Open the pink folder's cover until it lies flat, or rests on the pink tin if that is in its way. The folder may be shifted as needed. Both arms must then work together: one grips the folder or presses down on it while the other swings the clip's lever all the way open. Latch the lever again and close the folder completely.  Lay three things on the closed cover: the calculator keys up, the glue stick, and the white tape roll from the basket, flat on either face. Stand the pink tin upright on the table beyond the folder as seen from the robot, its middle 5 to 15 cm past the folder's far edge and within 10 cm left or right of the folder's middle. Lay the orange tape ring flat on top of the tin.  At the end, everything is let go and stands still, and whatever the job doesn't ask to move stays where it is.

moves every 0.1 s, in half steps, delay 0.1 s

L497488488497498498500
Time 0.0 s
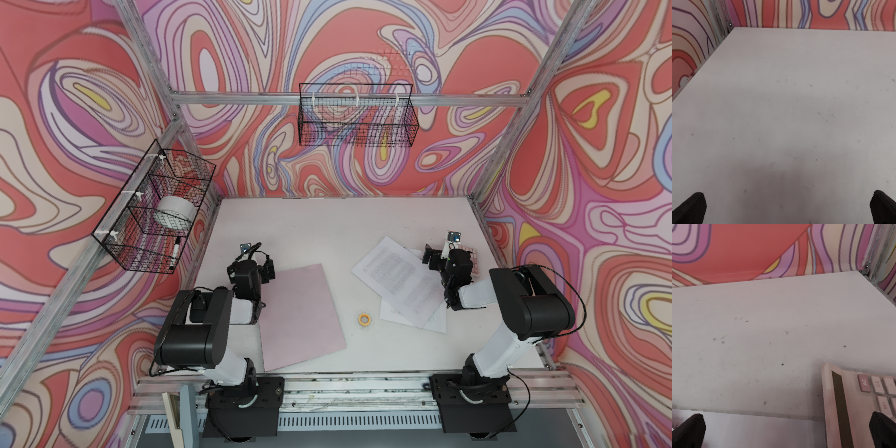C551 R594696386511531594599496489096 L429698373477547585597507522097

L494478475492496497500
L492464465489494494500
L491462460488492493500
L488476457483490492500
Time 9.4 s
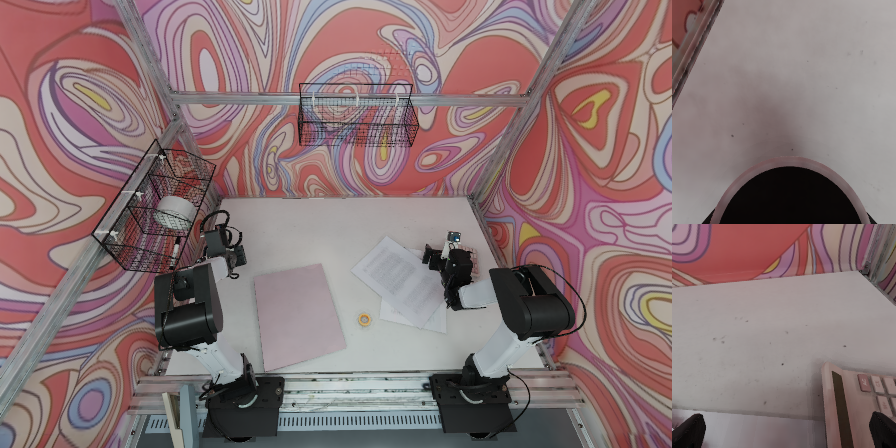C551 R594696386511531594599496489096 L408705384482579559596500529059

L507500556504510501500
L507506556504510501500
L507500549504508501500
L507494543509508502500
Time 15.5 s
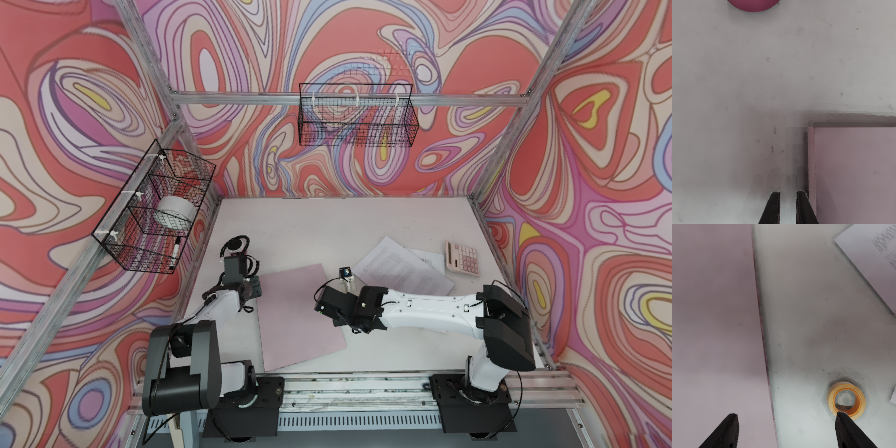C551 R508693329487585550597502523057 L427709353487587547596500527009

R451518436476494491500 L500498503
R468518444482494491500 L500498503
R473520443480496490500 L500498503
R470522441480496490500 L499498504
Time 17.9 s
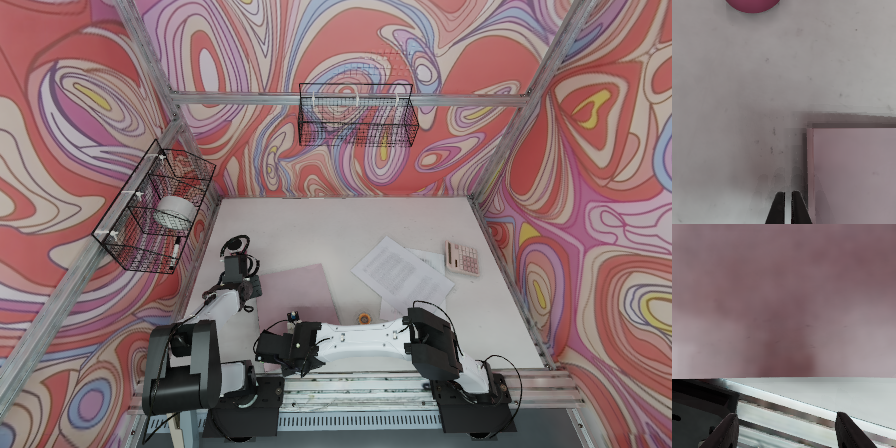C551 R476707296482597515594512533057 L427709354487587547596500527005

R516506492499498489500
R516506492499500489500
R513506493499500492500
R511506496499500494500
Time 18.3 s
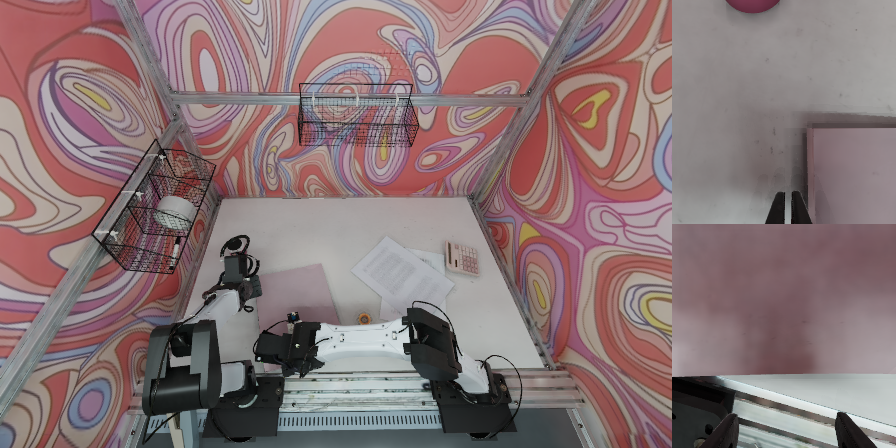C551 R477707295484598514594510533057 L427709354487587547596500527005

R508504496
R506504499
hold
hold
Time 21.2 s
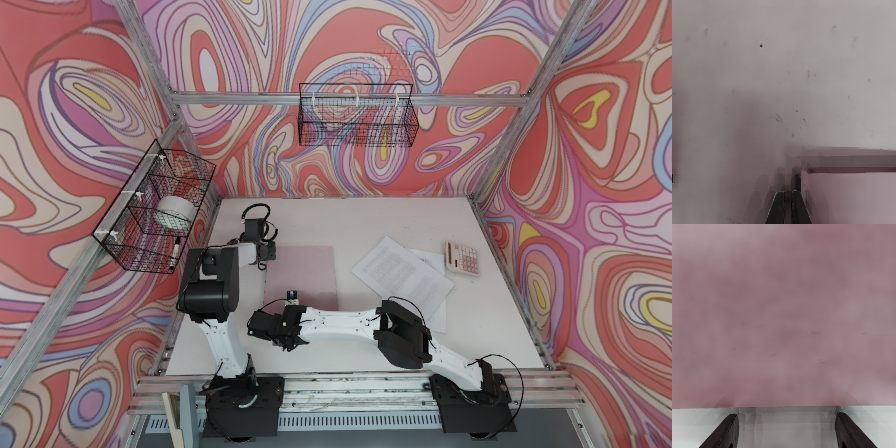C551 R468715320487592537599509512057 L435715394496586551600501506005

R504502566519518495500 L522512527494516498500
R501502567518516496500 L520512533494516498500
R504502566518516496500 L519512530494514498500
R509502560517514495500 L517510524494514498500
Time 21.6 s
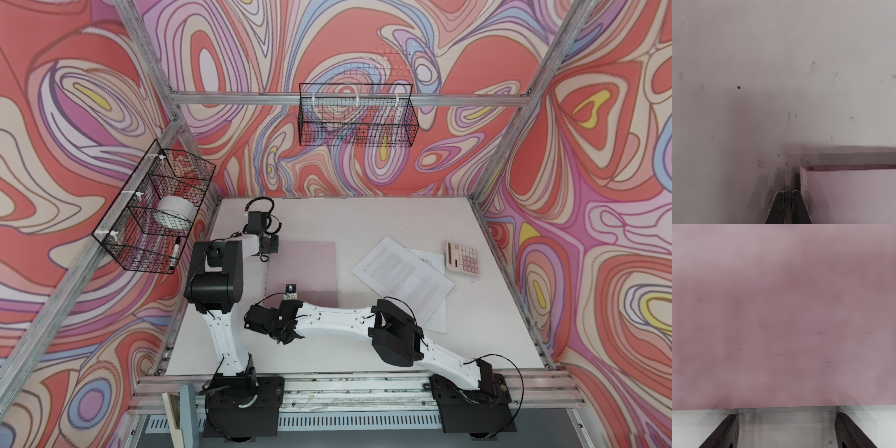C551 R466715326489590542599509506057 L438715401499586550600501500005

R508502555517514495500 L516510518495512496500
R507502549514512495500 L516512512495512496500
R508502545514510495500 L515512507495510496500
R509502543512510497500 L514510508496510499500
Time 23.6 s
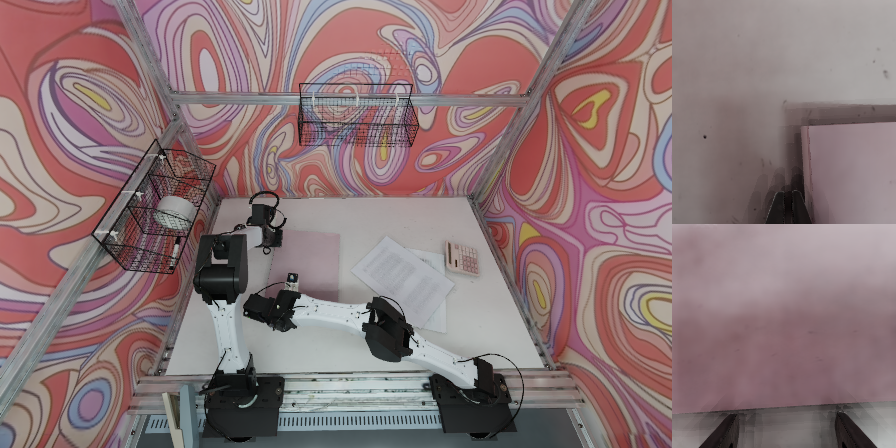C551 R466715337496585552600507498057 L441716408504587548600500491005

R499504494
R499504494
R499504494
R499502494
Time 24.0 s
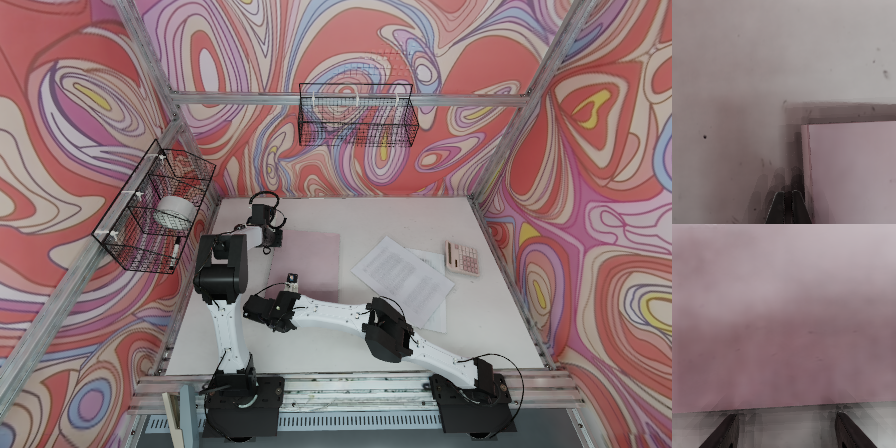C551 R466715337496584554600506498056 L441716408504587548600500491005

R501502496
R513476490 L497488500
R524448486496498499500 L494476501
R527438485 L494472501
R542428498502490501532 L493462499
R554416515507482508532 L491452498
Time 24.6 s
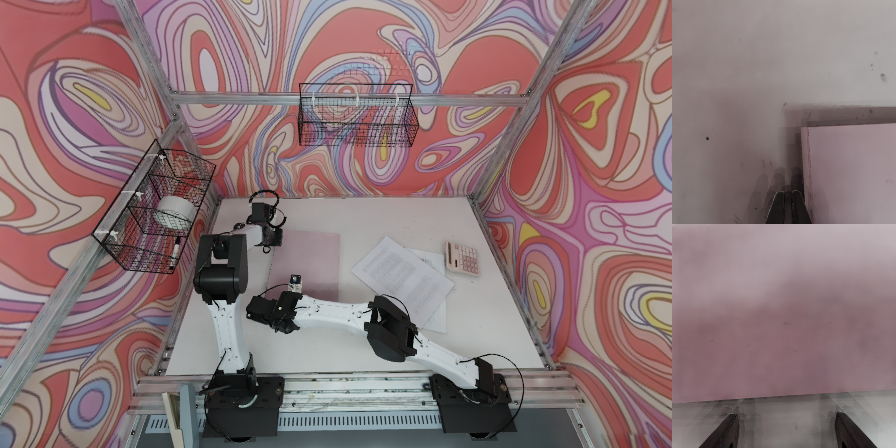C551 R470715335499586551600503498064 L441715408504588548600500491005

R540414521509482512517 L493452499
R520410539514478521500 L492444497
R517420544517472524500 L491436495
R525438533513472515500 L490436497507500501500
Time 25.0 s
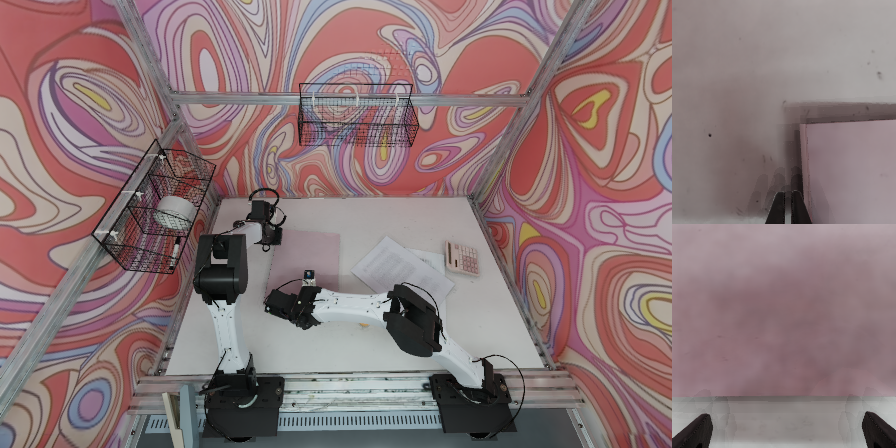C551 R483711337497586551600500505088 L441714408504589545600500491005

R525432540515470517500 L494438482508506509512
R518426545517468521500 L497446465510512516512
R519430538516470518500 L498456458508512516506
R518428542518468519500 L498470440506516525500
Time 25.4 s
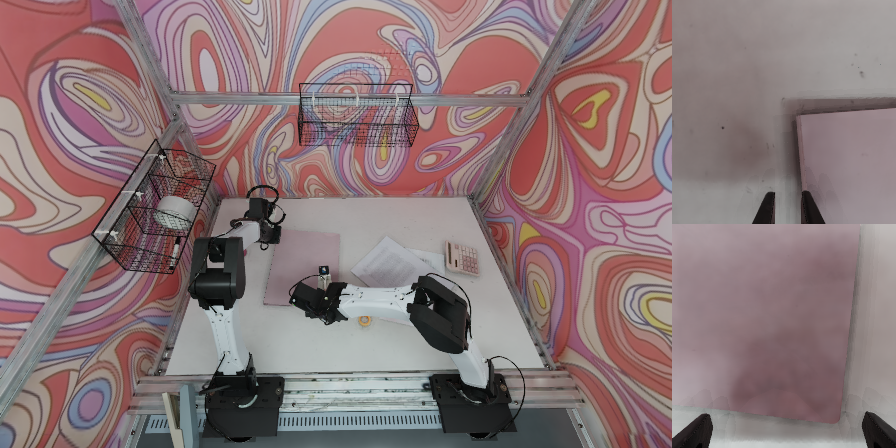C551 R495710341492585552599500516088 L441708405503588547599503487016

R518428545520466520500 L506480434508520532500
R519436538518470516500 L508486435508520529500
R522432543519468518500 L507480437511522531500
R521430544521466519500 L502474443516522535500
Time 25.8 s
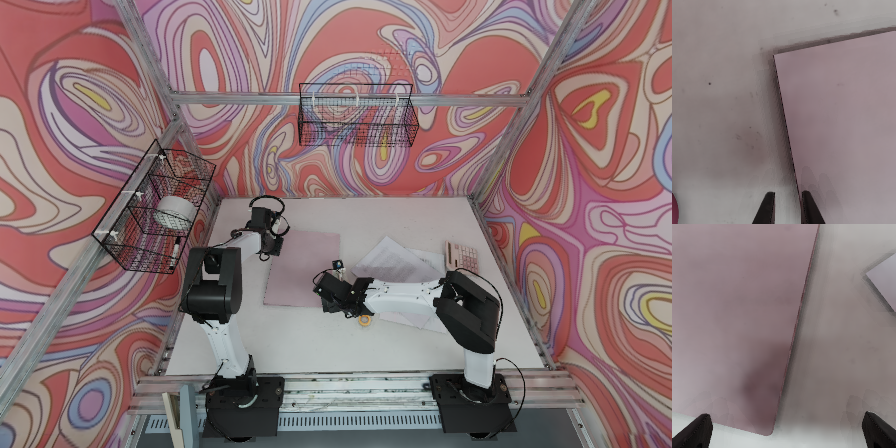C551 R505708346484583553596501528088 L444708394498589546596514477016

R518434539519468518500 L501476447515518532500
R521430544520466516500 L505476445514520534500
R520430546522464517500 L503476444516522535500
R518434539520466516500 L499480446514518531500
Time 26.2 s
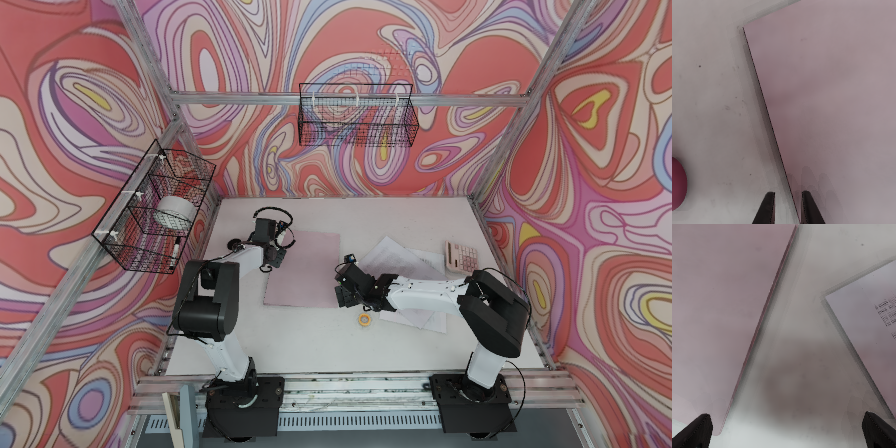C551 R515705350476582553592502539088 L446707384492587549590528466016

R522432543520466516500 L500482442512520533500
R524430544523462516500 L501482440514520534500
R520436539522466514500 L502486443511518531500
R525434543523464513500 L500484439512518533500
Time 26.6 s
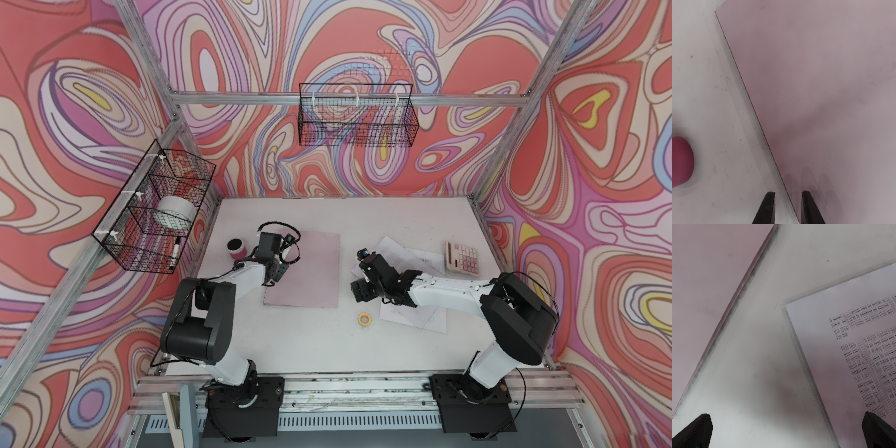C551 R526704355469580551587503549088 L449706374486584553580541456016

R527434544525460514500 L500484439514520534500
R520436539523462513500 L497488442511516531500
R528434542525462514500 L498490438511518531500
R528432542526458513500 L497490436511518534500
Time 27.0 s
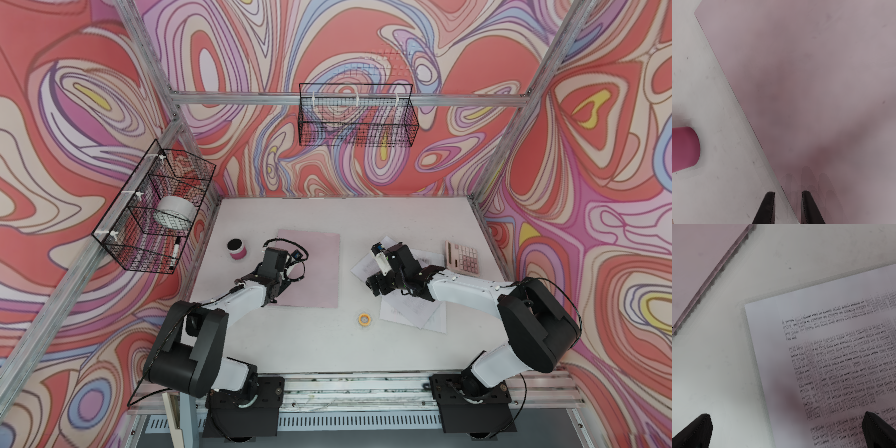C551 R536702360462578550581503558088 L452705364482579558567553448016

R521438534526462513500 L495494438509516530500
R532436537527462511500 L497494436510516533500
R533438536525458510500 L495496432508516535500
R525438533525460510500 L492502433507512533500
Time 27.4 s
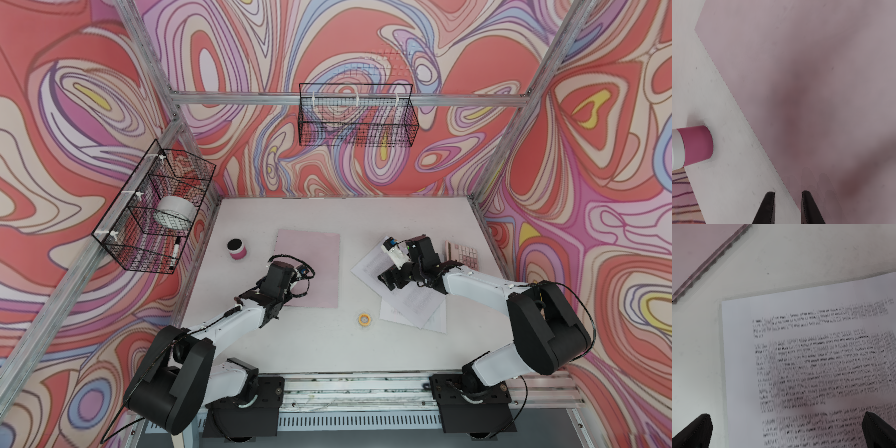C551 R545699364454575547574502568088 L455703354479574564551564443016

R507442523521468509500 L487506429506512535500
R480442515521474509500 L484508429504510537500
R469444514519480508500 L482512435504510534500
R475444519519486508500 L475522447504508534500
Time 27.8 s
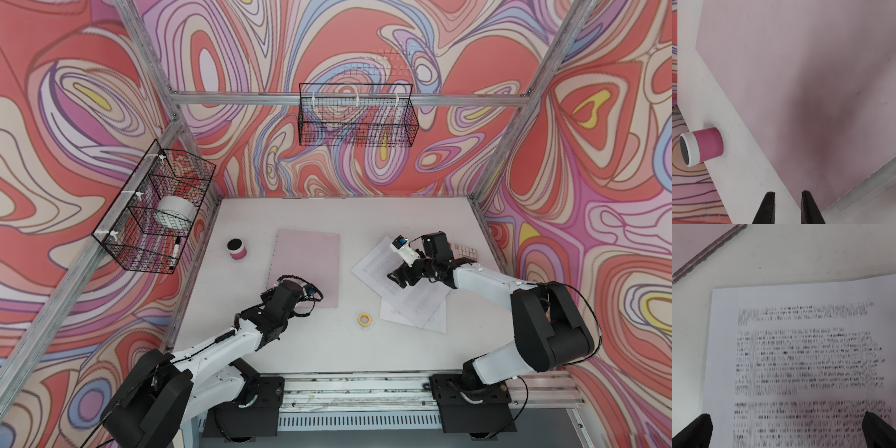C551 R551699366449573544567502574088 L459703344478568570534572440016

R477444520517490508500 L471530459504506534500
R477444520517490508500 L473532466504504531500
R480448520515492507500 L476526481506502522500
R486462515512494504500 L479520494508500516500
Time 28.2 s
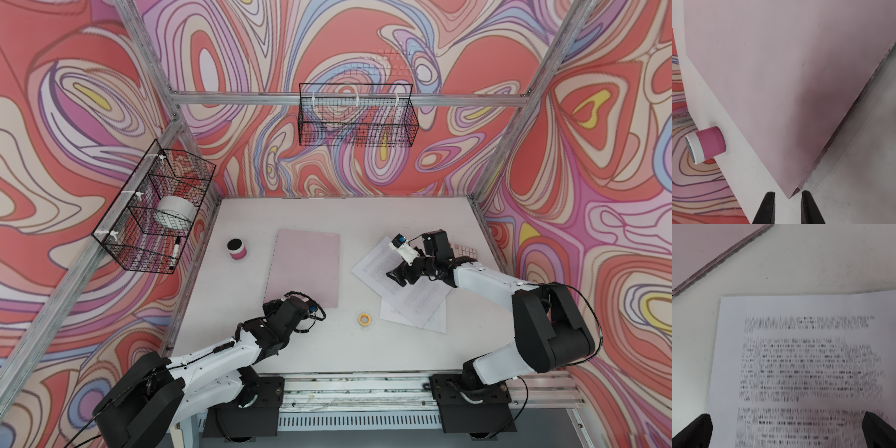C551 R549695367446571545564500577088 L458707338475565571519576437016

R492482507506498502500 L481520498509500515500
R496496502 L484518498509500512500
L486518499509502512500
L487514500510502510500
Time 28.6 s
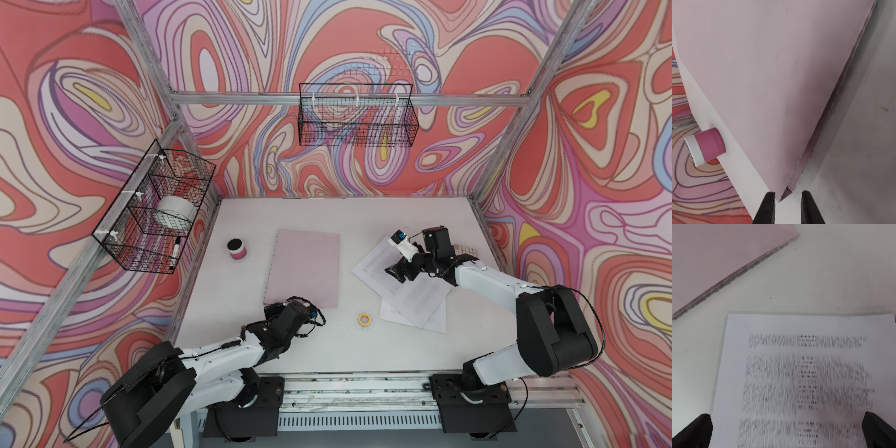C551 R548692368444568546562498578088 L457711337473564572513577437016

L487512500509500507500
L487504500509498505500
L487500500508496503500
L485500496508496503500
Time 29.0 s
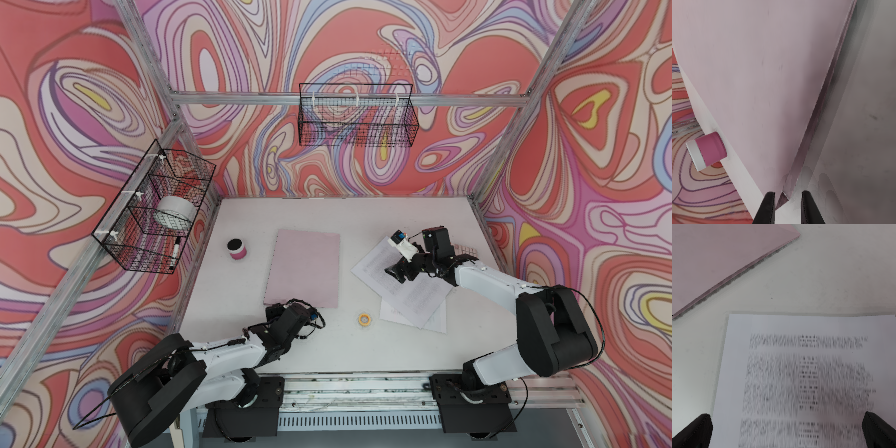C551 R548692367444568546562498578088 L458712338473562574509578438016

L484502495506496505500
L482502494505496504500
L485500496505496504500
L491498498
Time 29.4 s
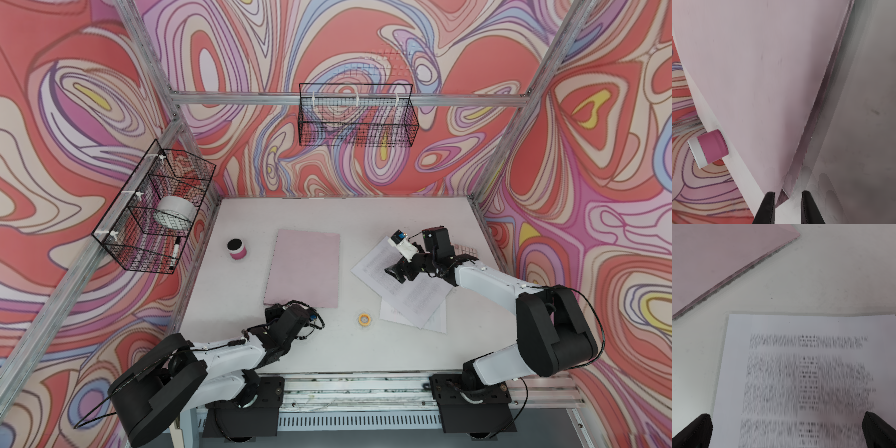C551 R548692367444568546562499578088 L457713337472561574508579439016

L496496499
hold
hold
hold
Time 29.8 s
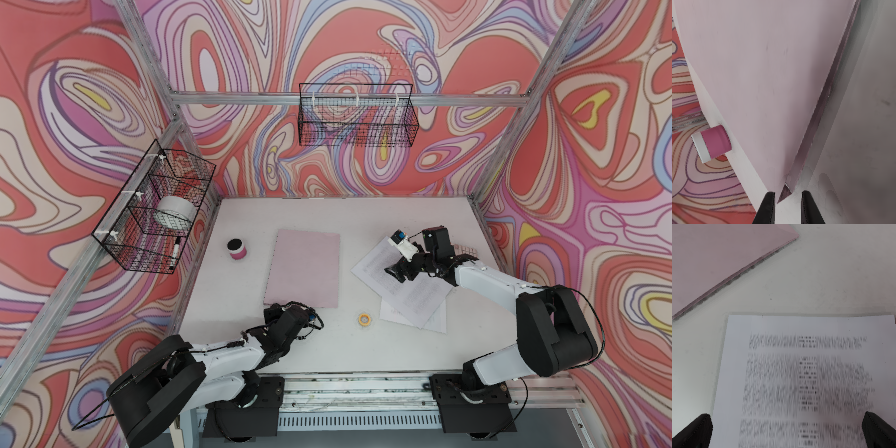C551 R548692368444568547563498578088 L456712338470559575509580441016

L500504497
L500504497
hold
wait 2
L499504502502498501500
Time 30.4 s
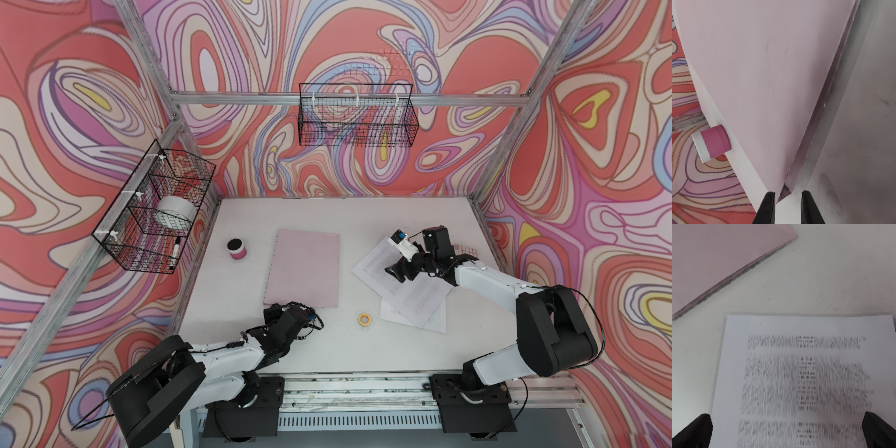C551 R548692368444568547563498578088 L456712337471559575509580441016

L500506503504496501500
L499506504508494503500
L501502508512492501500
L501498511516490500500
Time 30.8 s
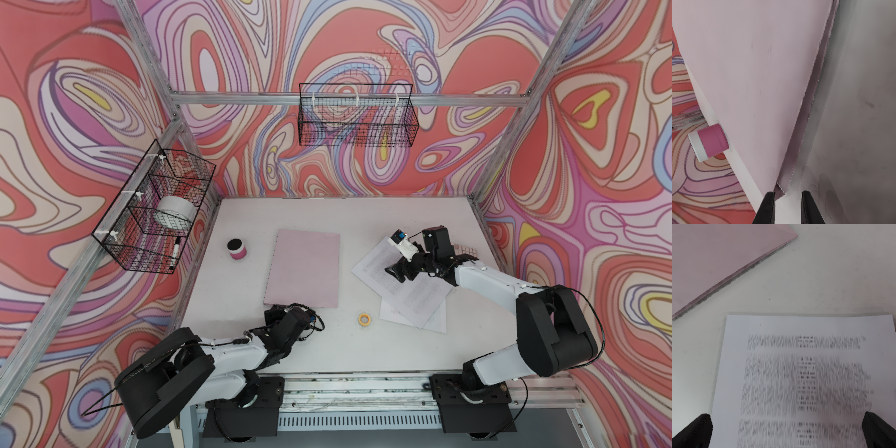C551 R548692368444568547563498578088 L456714337468558575508580441016

L500496513517490498500
L500494513517490498500
L500494513518490499500
L501494511517490501500
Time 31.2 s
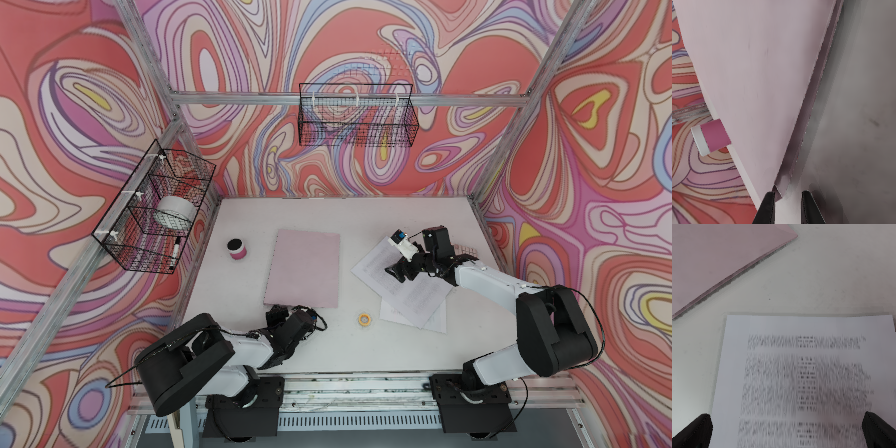C551 R548692368444568547563498578088 L455715338465554577508583446016

L500496510517490501500
L500492510514492498500
L501492508510494497500
L501494506505496497500
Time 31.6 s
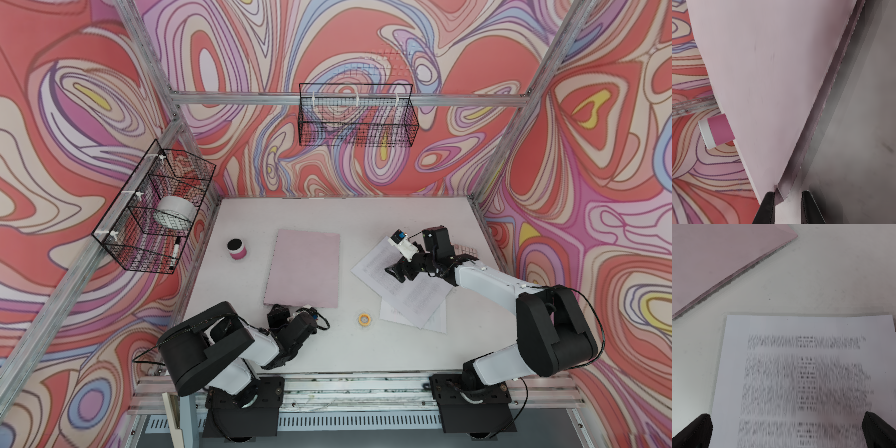C551 R548692368444568547563498578088 L455715339462548579509587451016

L499496504
L500496503
L500496503
hold
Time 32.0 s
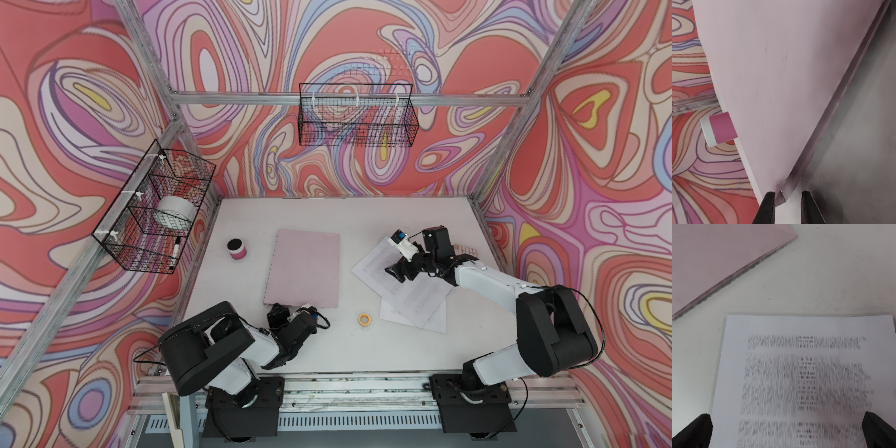C551 R548692368444568547563498578088 L455715339461548579511587452016

hold
hold
L501500508
L502500514
L504498521
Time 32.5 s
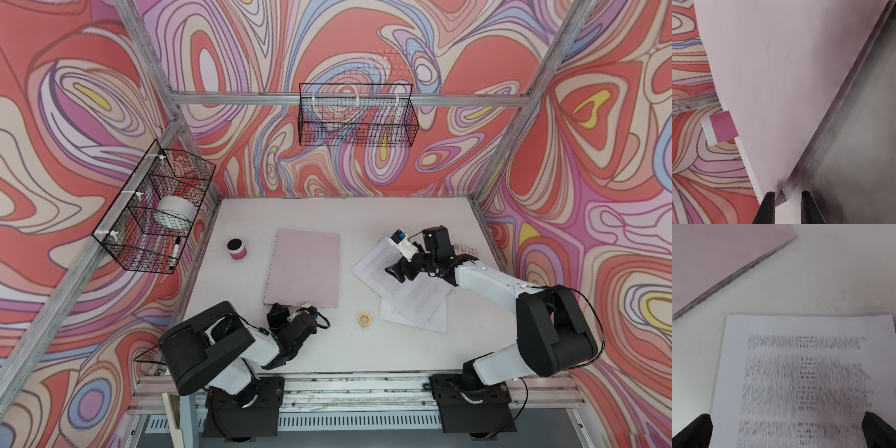C551 R548692368444568547563498578088 L455715339461547579511587453016

L506494525
L509492527
L512494527
L513496523498506499500
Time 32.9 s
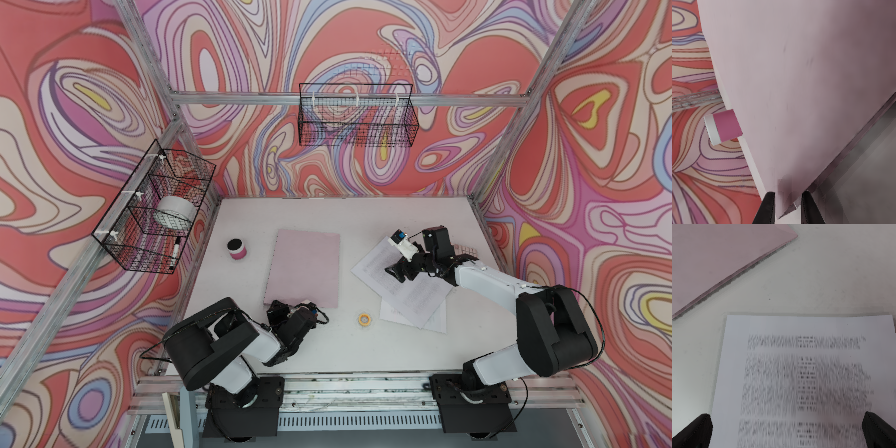C551 R548692368444568547563498578088 L454714342459546579511588454016

L513496523498506499500
L513496525500506497500
L513494525499504494500
L514494521499506494500
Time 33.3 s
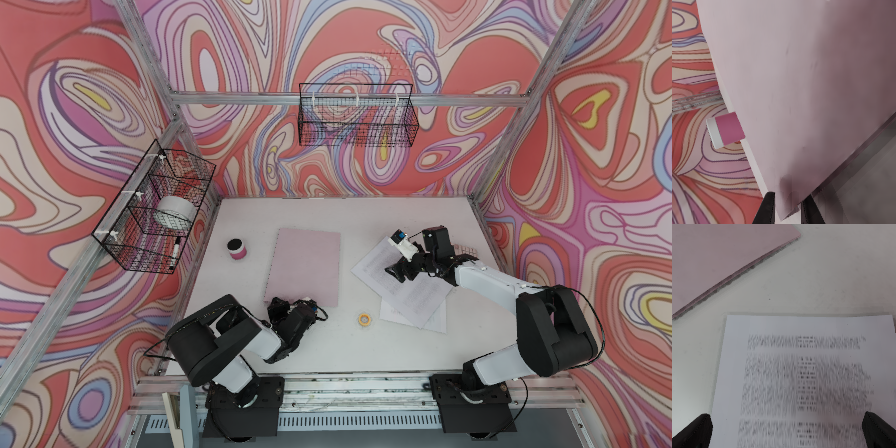C551 R548692368444568547563498578088 L454714344458546578509588453016

L513494515499506494500
L511496511501506496500
L513496510501504496500
L513496510502504494495
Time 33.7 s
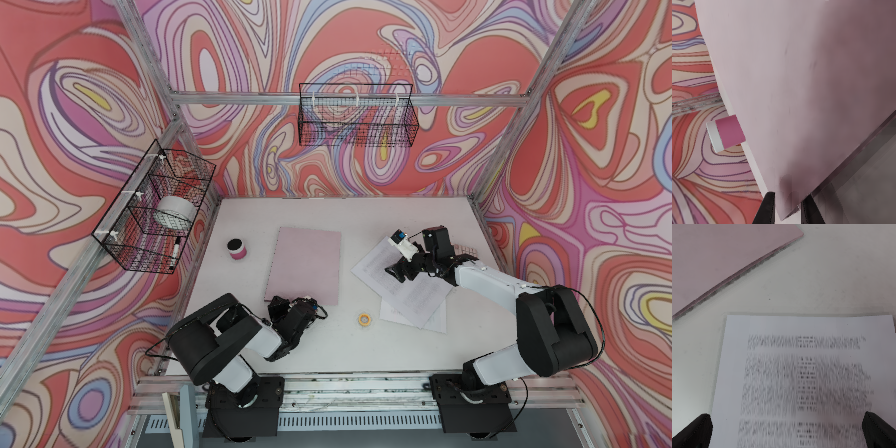C551 R548692368444568547563498578088 L454714345459547578509588453016

L511496509502504494495
L511496509501504496495
L507496508501502496495
L505496507501500498495
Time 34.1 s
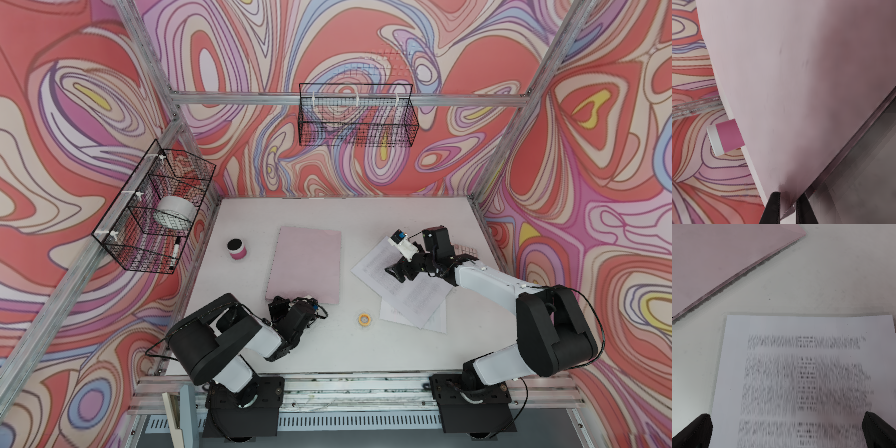C551 R548692368444568547563498578088 L455714346460547579509587452009

L503496502501500498495
L500500500501500498495
L498502496499500502495
L497504495497500500495
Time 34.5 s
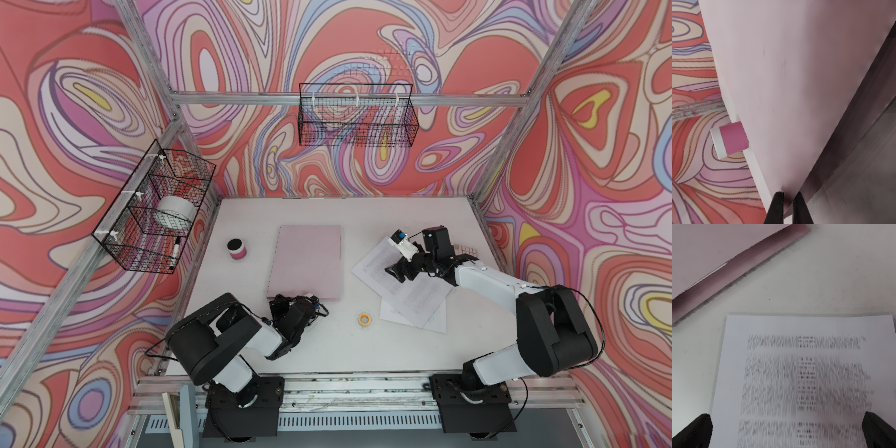C551 R548692368444568547563498578088 L456712347461546580511588454006

L495506493496500502495
L495506493496500502508
L495508493
L495508493
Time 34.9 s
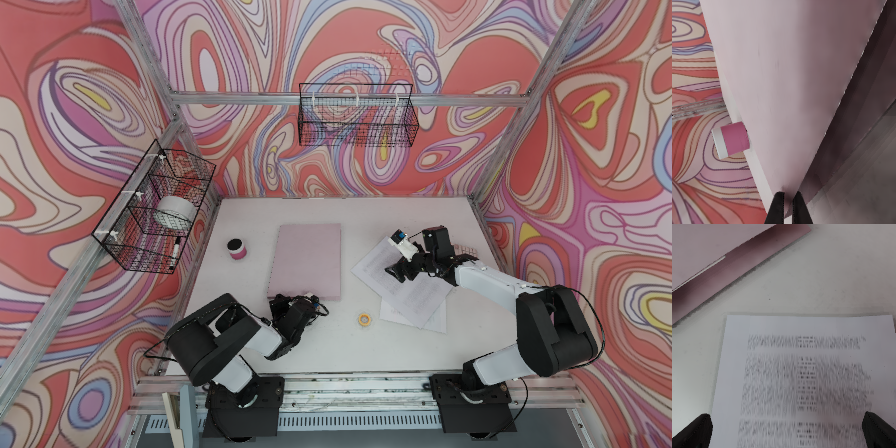C551 R548692368444568547563498578088 L457712347462546580511588454006

L497506495
L497504495
L498504496
L498502499
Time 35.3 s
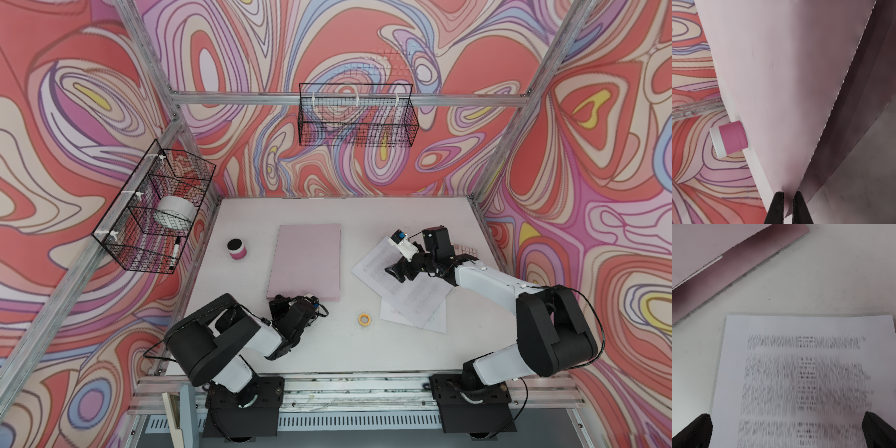C551 R548692368444568547563498578088 L456713347461547579510588453006

L498502499
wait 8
L498500506503502490500
L495498513504506478500
L495494519508508471500
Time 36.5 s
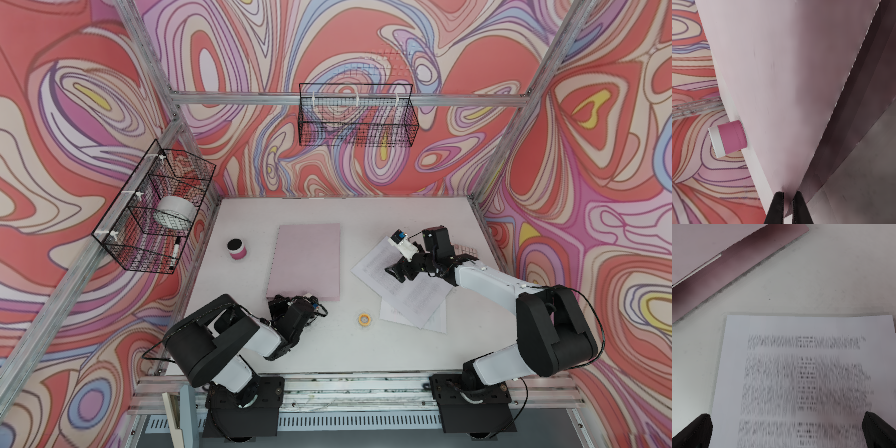C551 R548692368444568547563498578088 L455712347462547579513588454006

L503492525509514466500
L513490528510518465500
L518490532510520462500
L521488532511520463500
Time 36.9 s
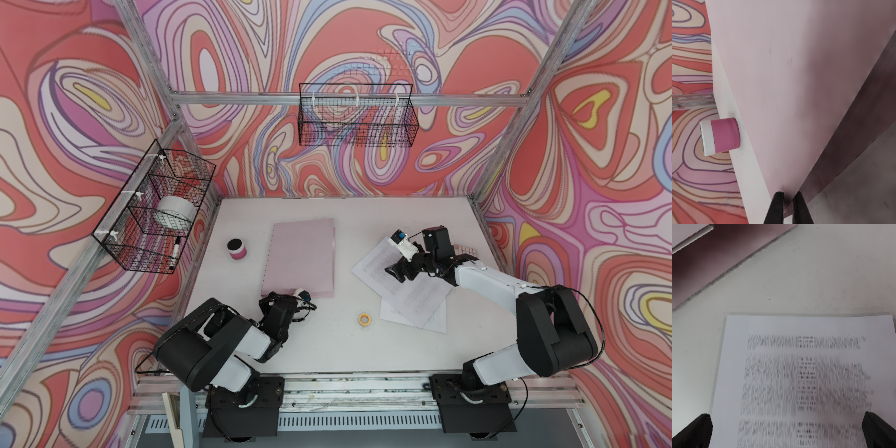C551 R548692368444568547563498578088 L451711350469549581527587458006

L522486533513520464500
L522486530513518467500
L520486533516514470500
L518484532515512471500
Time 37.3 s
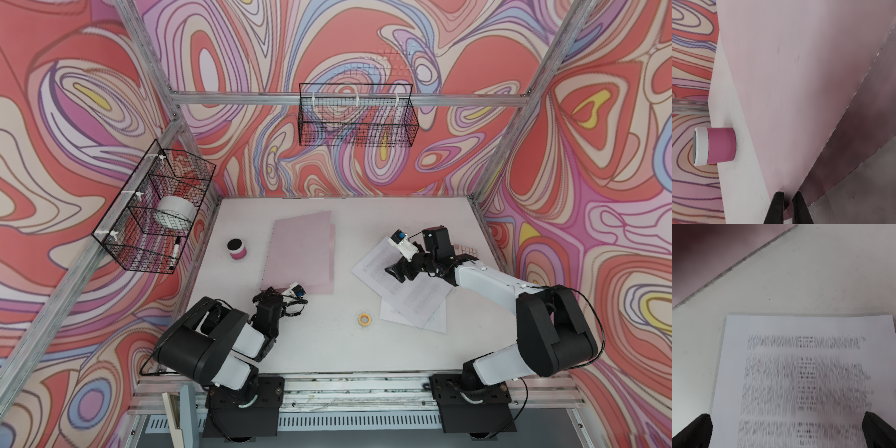C551 R548692368444568547563498578088 L450710353479549585540583462006

L515484532518510471500
L512482530515508468500
L508480529516506464500
L507478523512504459500
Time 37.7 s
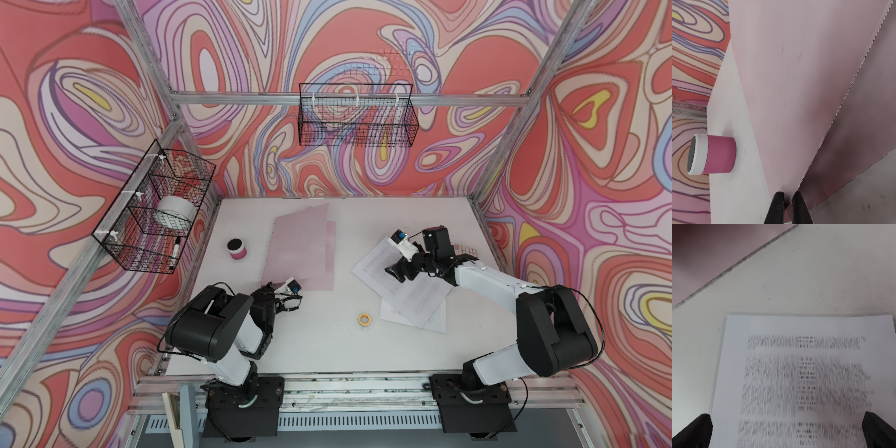C551 R548692368444568547563498578088 L449708357486546588550580466006

L505476519510502452500
L503476515508500448506
L500476513506500444500
L499478512507498442500
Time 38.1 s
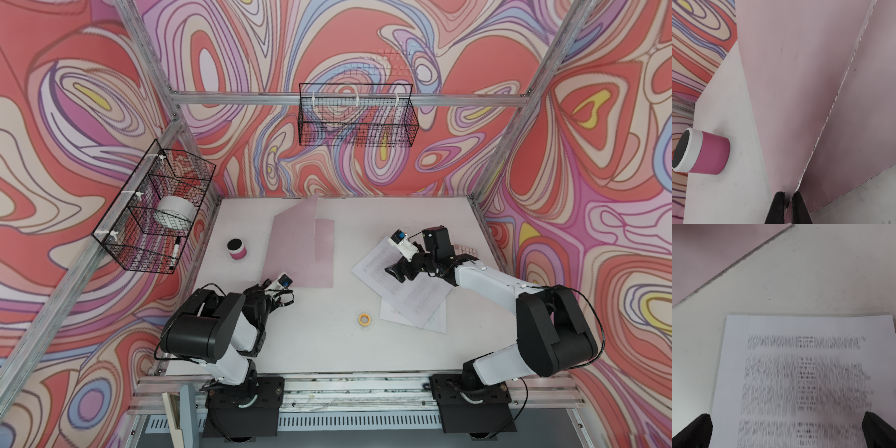C551 R548692368444568547563498578088 L446705359496545589570565471005

L497480510506498441500
L495480509506496444500
L494482508506494444500
L493482509505492445500
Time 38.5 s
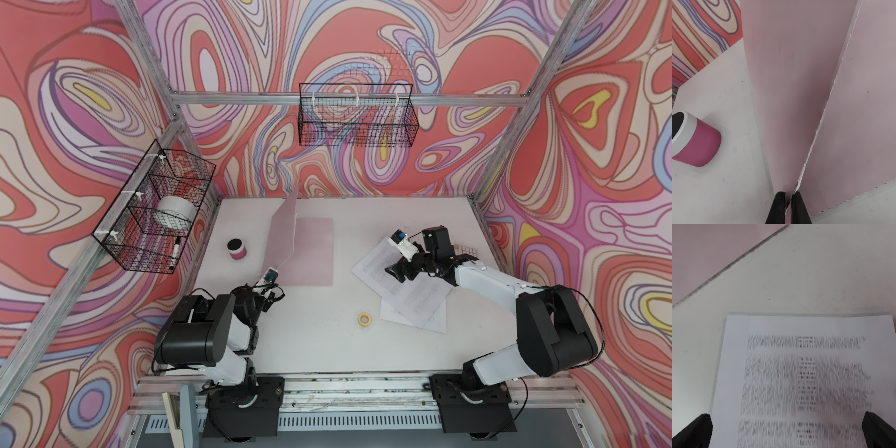C551 R548692368444568547563498578088 L443704359503544590585546475005

L490484510505490445500
L487486510505488445500
L486488512505486445500
R478502521502494504500 L487488513503490451506
